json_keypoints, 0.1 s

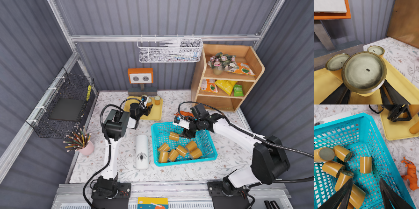R 285 -84 122, 20 54 -82, 96 -28 4, 59. L 558 121 49, 82 -52 -23, -53 -85 -1, 49. Camera -123 60 873, 63 0 -77, -2 -100 -1
{"right": {"points": [261.0, -148.1, 220.2, 246.9, -72.6, 120.0, 322.3, -95.0, 123.4]}, "left": {"points": [459.6, 183.3, 76.9, 540.0, 91.9, 49.0, 576.8, 150.2, 49.6]}}

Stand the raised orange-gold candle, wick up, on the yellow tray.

{"right": {"points": [261.6, -149.0, 206.1, 244.7, -76.9, 103.9, 319.2, -101.0, 104.6]}, "left": {"points": [458.4, 184.5, 75.8, 550.1, 111.4, 47.3, 563.9, 133.2, 47.5]}}
